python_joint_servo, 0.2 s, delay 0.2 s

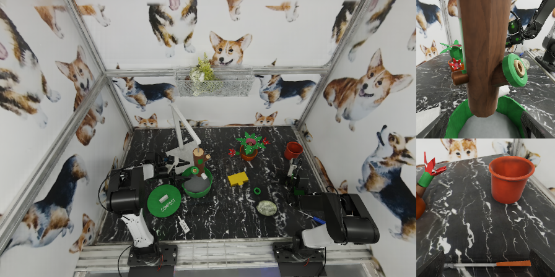R joints -5 84 17 40 7 6, 353 -351 68, 87 -19 -46, -23 -97 -3, 95. L joints 5 106 53 -18 86 70, 332 165 136, 12 -99 -7, -99 -12 0, 84. Camera -129 70 893, 66 -1 -75, -2 -100 -1
right.servo_j([-0.080, 1.468, 0.289, 0.692, 0.130, 0.111])
right.gripper.move(0.095)
left.servo_j([0.086, 1.852, 0.930, -0.315, 1.496, 1.222])
left.gripper.move(0.084)

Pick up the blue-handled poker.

left.servo_j([0.022, 1.822, 0.774, 0.425, 1.439, 0.630])
left.gripper.move(0.075)
